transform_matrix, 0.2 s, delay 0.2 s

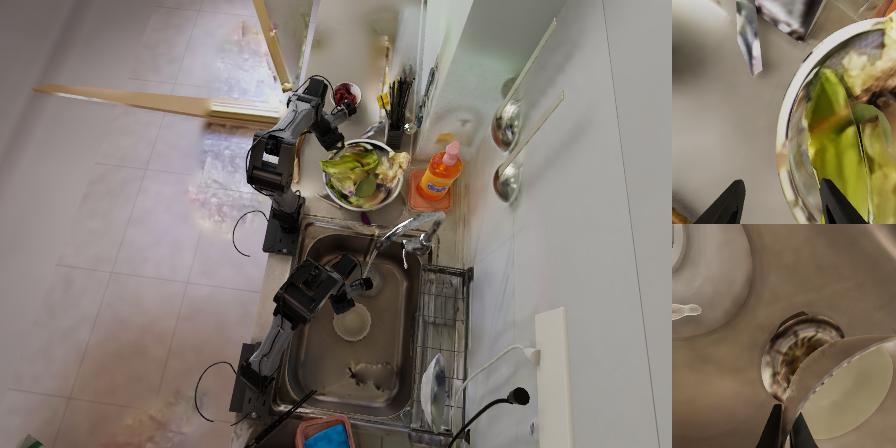R 209 27 72, 32 -17 -93, 47 -82 32, 6. L 112 502 318, 45 16 -88, 57 -81 15, 56. Camera 203 -189 1428, -5 35 -94, 99 14 0
right matrix: 0.821 0.472 0.321 0.209 0.541 -0.823 -0.173 0.027 0.183 0.316 -0.931 0.072; gripper: 0.006
left matrix: 0.683 0.572 0.454 0.112 0.567 -0.807 0.163 0.502 0.460 0.146 -0.876 0.318; gripper: 0.056

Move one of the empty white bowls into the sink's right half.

right matrix: 0.813 0.485 0.322 0.210 0.553 -0.816 -0.168 0.026 0.182 0.315 -0.932 0.084; gripper: 0.000
left matrix: 0.683 0.572 0.454 0.112 0.567 -0.807 0.165 0.502 0.461 0.145 -0.875 0.318; gripper: 0.057
